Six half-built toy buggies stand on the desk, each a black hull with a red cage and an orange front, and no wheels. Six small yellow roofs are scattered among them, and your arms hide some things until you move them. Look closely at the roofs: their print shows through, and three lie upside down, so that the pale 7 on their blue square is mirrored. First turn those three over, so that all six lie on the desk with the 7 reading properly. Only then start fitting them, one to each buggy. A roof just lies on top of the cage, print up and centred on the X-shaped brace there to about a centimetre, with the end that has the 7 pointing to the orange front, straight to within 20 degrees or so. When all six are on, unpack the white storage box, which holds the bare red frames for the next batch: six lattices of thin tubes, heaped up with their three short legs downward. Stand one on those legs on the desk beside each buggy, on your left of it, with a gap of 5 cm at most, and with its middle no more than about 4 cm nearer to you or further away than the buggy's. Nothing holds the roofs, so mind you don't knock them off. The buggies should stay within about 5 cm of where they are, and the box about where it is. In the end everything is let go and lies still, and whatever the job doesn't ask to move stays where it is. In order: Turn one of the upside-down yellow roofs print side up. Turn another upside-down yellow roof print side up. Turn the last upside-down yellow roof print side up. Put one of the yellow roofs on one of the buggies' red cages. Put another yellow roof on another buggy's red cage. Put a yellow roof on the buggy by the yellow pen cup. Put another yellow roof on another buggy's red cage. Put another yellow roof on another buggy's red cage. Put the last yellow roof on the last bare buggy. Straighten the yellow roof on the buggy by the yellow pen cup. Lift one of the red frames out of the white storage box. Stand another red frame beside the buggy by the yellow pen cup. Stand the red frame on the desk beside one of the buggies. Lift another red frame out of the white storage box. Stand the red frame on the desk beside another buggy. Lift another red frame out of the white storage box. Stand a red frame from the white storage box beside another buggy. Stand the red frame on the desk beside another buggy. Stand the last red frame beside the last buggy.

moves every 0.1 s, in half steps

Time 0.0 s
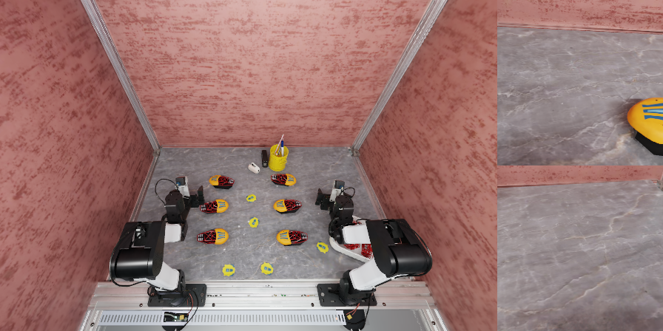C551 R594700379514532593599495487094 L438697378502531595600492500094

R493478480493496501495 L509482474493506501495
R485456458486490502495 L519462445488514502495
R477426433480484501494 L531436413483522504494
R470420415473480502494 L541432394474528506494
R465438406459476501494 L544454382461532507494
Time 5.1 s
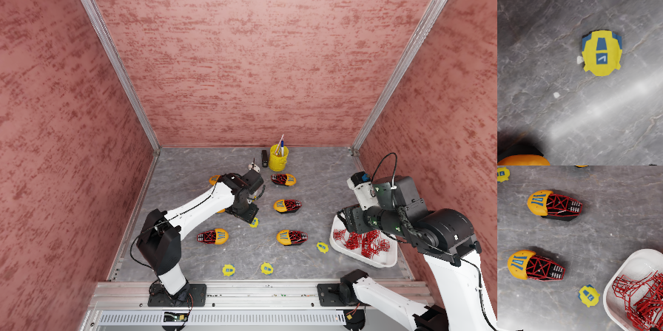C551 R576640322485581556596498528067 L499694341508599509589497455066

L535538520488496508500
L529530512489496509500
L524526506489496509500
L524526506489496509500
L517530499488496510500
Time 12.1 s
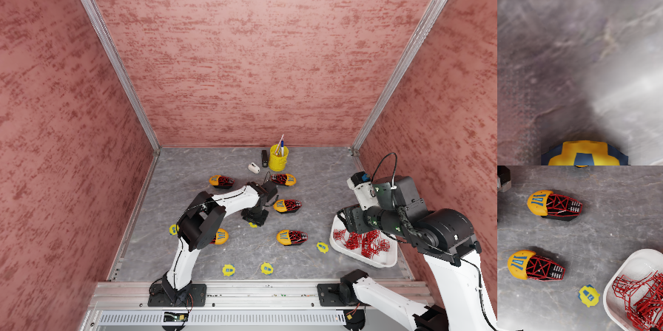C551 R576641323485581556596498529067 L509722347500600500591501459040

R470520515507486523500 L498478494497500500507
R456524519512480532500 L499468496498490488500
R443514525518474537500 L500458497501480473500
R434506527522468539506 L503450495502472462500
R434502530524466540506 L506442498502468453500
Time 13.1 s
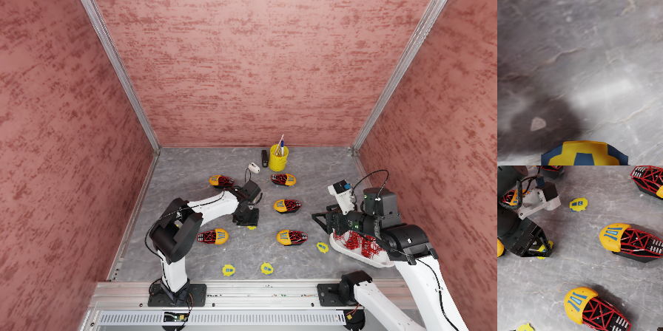C551 R560657330444563554581527552074 L507716343532595502594469486040

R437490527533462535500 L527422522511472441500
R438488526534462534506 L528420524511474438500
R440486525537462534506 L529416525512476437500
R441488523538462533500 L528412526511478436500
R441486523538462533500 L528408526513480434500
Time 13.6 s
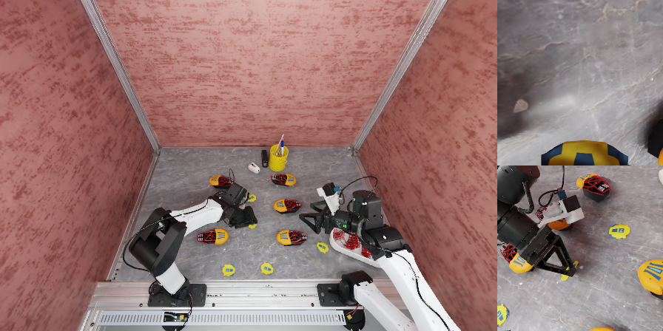C551 R550664334424545548564533570080 L507711342557582509582443503040

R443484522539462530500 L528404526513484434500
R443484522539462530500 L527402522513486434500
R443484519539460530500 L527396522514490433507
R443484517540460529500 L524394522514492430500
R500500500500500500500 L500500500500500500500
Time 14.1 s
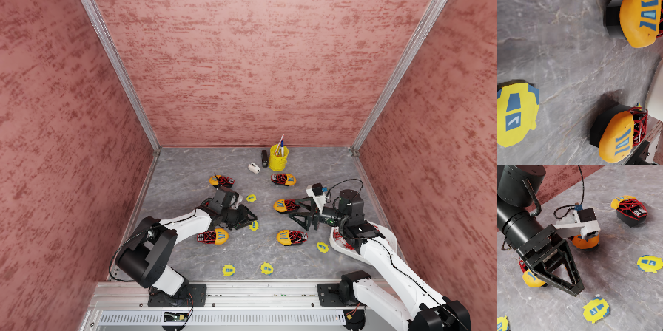C551 R542670340412529538546532583080 L508704343576563515561422513035

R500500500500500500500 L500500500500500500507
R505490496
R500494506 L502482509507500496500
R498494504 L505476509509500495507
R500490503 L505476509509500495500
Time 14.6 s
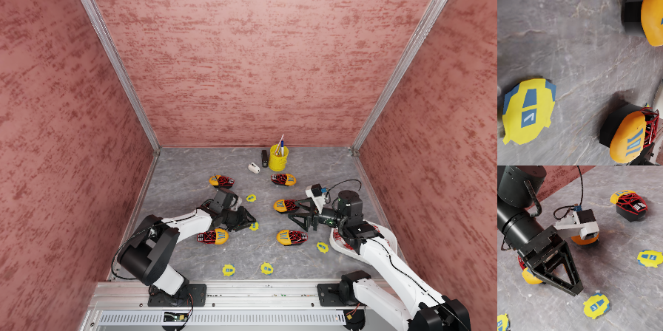C551 R542672340412531537547534582080 L507707341575565513563424516031

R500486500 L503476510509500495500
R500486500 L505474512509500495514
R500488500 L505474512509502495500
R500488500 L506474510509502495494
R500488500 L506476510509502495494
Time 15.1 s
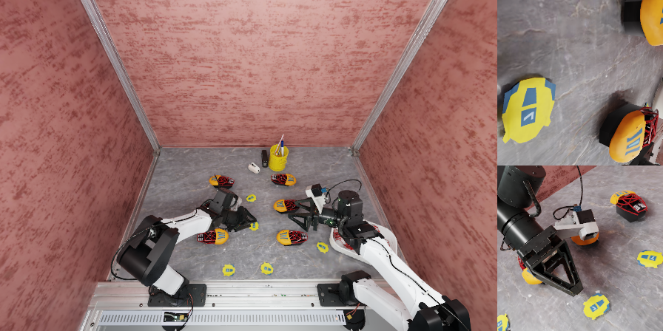C551 R542671340412530537547533582080 L507707341575565513563424516036

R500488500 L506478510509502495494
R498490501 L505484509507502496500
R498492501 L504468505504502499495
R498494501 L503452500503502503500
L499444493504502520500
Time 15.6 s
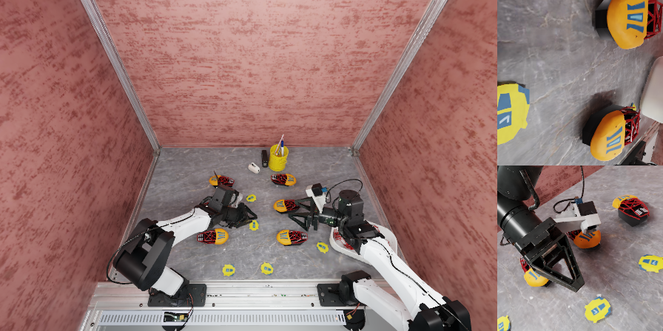C551 R541670340412529537546533583080 L508702343577562516561422512031

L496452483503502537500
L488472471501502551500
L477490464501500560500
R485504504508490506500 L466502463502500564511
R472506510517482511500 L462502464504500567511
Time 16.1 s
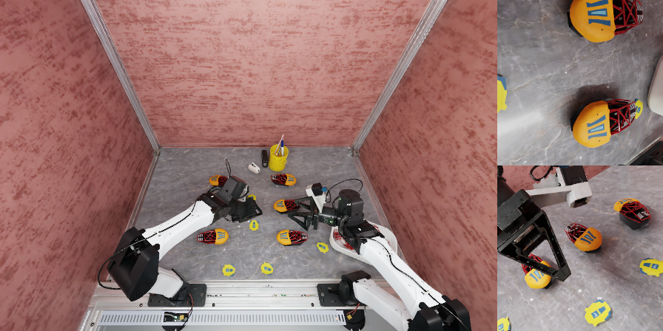C551 R540669341411527536544531584080 L512687341562576520577437501038

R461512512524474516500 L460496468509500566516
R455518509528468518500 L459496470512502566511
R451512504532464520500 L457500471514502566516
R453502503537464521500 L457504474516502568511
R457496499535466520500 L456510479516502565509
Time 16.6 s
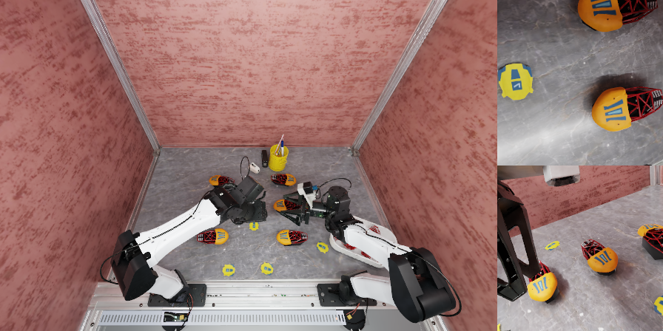C551 R532673345403513522524521595080 L512678335540587528592461489062

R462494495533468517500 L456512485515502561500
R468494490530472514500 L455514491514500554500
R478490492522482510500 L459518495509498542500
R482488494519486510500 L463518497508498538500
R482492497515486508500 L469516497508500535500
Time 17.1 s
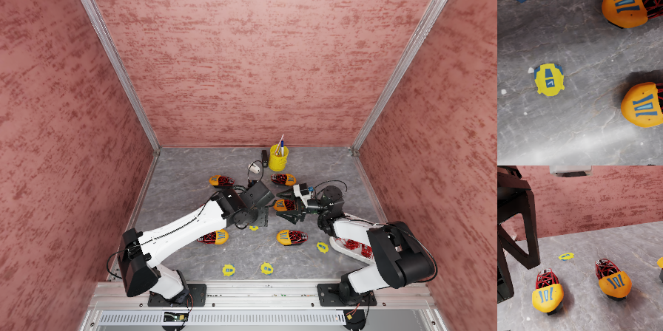C551 R528673345401504510510508599080 L510676333525590535597480484064

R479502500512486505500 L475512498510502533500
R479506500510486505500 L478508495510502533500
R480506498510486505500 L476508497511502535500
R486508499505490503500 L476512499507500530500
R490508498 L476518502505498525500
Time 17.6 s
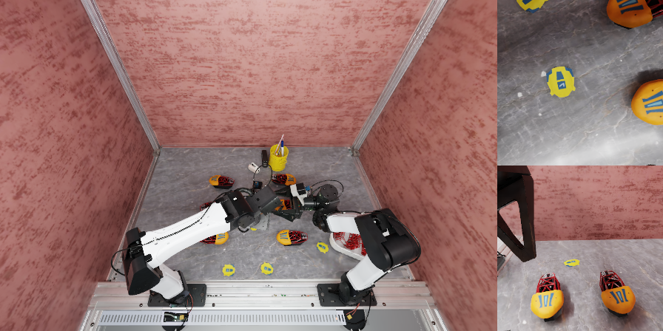C551 R525672346400499501501499600080 L510674331517590540597491479064

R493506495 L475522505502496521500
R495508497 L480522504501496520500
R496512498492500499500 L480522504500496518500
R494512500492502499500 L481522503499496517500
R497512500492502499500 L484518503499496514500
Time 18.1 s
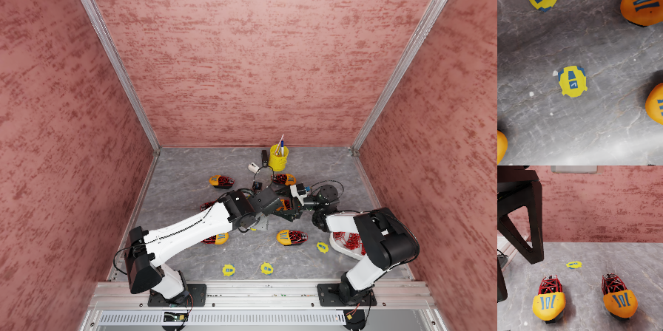C551 R524672346400499499499498600080 L508676331511591541598497479064

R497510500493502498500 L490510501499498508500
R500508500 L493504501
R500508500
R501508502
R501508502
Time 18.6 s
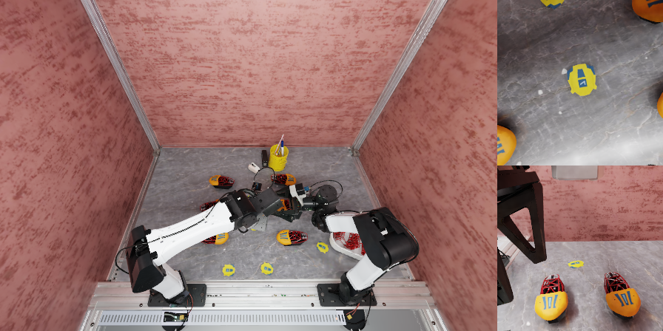C551 R524673346400499499499500600080 L506677332508591541598500480064

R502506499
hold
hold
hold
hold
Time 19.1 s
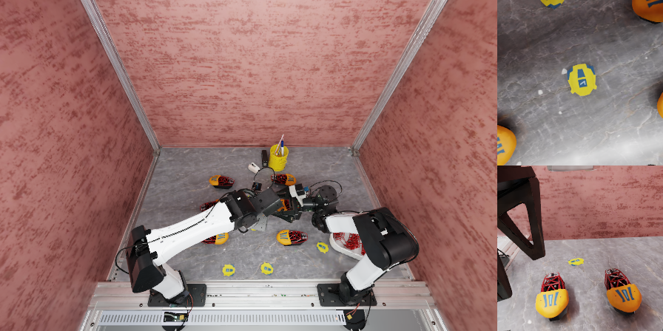C551 R524674346400500500500502600080 L506677332508591541598500480064

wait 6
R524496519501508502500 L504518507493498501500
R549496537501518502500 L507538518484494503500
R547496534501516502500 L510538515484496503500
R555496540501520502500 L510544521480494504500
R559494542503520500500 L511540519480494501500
